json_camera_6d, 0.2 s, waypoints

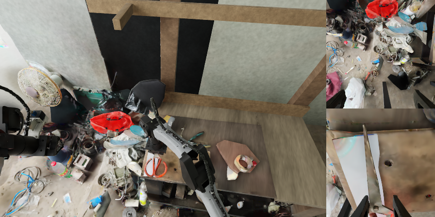R -28 232 899, 2 66 75, 98 14 -16, 34. L -417 135 630, 0 22 98, 100 0 0, 93. Camera 874, 0 -66 -75
{"right": {"position": [-0.028, 0.232, 0.899], "rotation": [0.211, -0.736, 0.644, 0.977, 0.144, -0.155], "gripper": 0.034}, "left": {"position": [-0.417, 0.135, 0.630], "rotation": [0.000, -0.976, 0.220, 1.000, 0.001, 0.003], "gripper": 0.093}}

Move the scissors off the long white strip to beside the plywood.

{"right": {"position": [-0.028, 0.226, 0.891], "rotation": [0.211, -0.731, 0.649, 0.978, 0.153, -0.145], "gripper": 0.000}, "left": {"position": [-0.417, 0.135, 0.630], "rotation": [0.000, -0.976, 0.220, 1.000, 0.001, 0.003], "gripper": 0.093}}
